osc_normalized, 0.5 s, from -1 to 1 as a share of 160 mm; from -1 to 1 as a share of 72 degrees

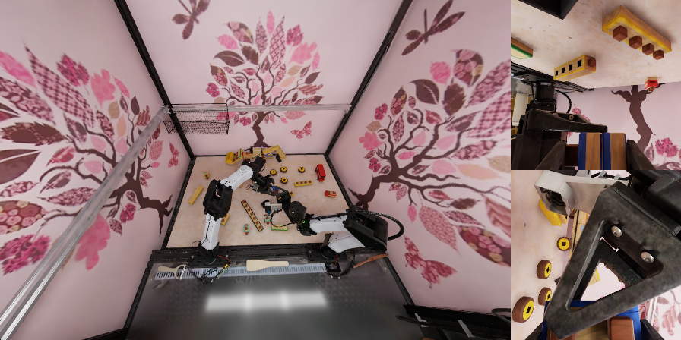R 287 -68 161, 93 35 -11, 6 14 99, 63. L 299 -49 146, -31 -73 -60, 92 -39 1, 42. Camera -140 80 871, 64 -3 -77, -4 -100 0

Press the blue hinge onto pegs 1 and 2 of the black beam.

[0.000, -0.006, -0.013, 0.000, 0.008, 0.000, 0.52, 0.010, 0.005, 0.013, -0.005, 0.003, 0.006, -0.19]
